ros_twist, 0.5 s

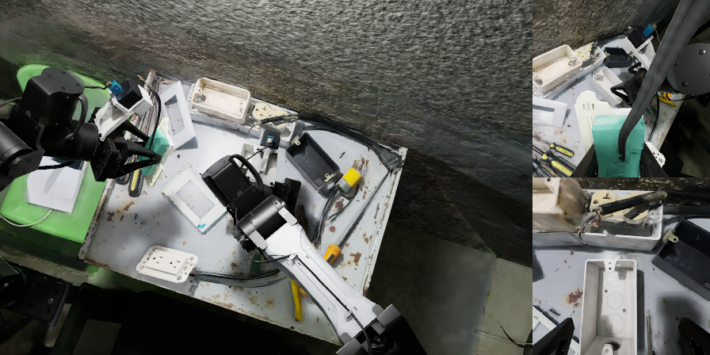R 334 17 76, 54 13 -83, 10 -99 -9, 94. L 286 184 229, 30 -71 -63, -66 -63 40, 36. Camera 108 -72 1121, 21 7 -97, 32 -95 0

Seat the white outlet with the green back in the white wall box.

right_twist: {linear: {x: -0.024, y: -0.027, z: 0.096}, angular: {x: 0.68, y: 0.15, z: 0.21}}
right_gripper: {position: 0.095}
left_twist: {linear: {x: 0.043, y: -0.056, z: -0.009}, angular: {x: -0.51, y: 0.26, z: 0.22}}
left_gripper: {position: 0.000}
